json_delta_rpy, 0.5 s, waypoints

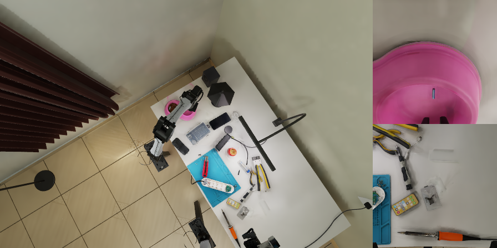R 274 -343 309, 47 2 -88, 1 -100 -1, 95. L 369 461 58, -1 0 -100, 60 -80 0, 10. Camera 207 216 1360, 7 12 -99, 85 -52 -1

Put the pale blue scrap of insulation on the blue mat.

{"right": {"position": {"x": -0.1, "y": 0.1, "z": 0.1}}, "left": {"position": {"x": -5.0, "y": -2.3, "z": -42.1}, "rotation": {"roll": -0.4, "pitch": 0.5, "yaw": -1.0}, "grip": 0.12}}
